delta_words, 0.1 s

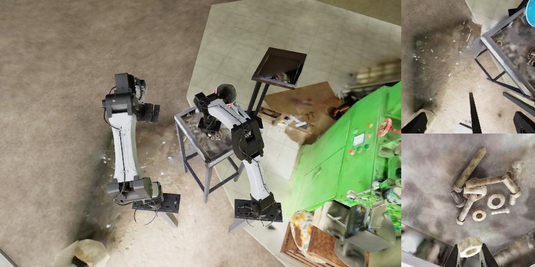R 52 931 528, 3 100 -6, 96 -5 -28, 22. L -213 687 478, 5 88 46, 100 -1 -9, 95. Camera 988, 1 87 50, 100 -1 0

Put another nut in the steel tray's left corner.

R right 1 up 6 away 3 tipaway 1 close 4 L right 0
